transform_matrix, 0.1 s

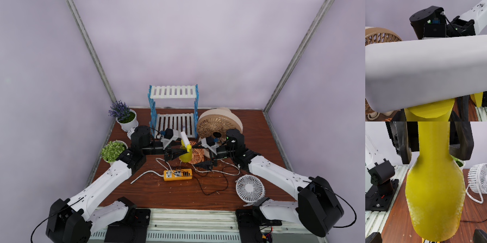R 205 -8 243, -5 98 -19, 100 5 -2, 87. L 211 38 310, 11 -99 -12, -99 -11 -1, 42. Camera -134 41 883, 65 1 -76, 0 -100 -1
right matrix: 0.008 0.999 -0.049 0.205 0.188 0.047 0.981 -0.008 0.982 -0.017 -0.188 0.243; gripper: 0.087
left matrix: 0.005 -0.993 0.114 0.211 -0.120 -0.114 -0.986 0.038 0.993 -0.009 -0.120 0.310; gripper: 0.042

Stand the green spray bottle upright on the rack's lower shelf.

right matrix: -0.003 0.997 -0.076 0.199 0.179 0.076 0.981 -0.037 0.984 -0.011 -0.179 0.250; gripper: 0.088
left matrix: 0.041 -0.986 0.163 0.227 -0.136 -0.168 -0.976 0.059 0.990 0.018 -0.141 0.293; gripper: 0.000
